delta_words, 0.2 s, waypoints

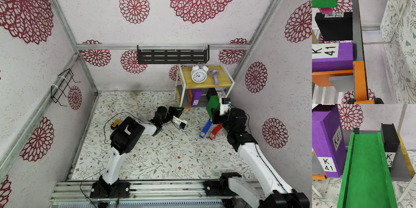R 339 626 479, -10 35 93, 99 0 10, 30. L 168 723 550, 83 9 54, -8 100 -5, 18. Camera 880, 0 77 64, 100 0 0

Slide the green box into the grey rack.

R right 1 up 7 away 7 tipaway 1 close 11 L right 0 tipaway 0 close 15
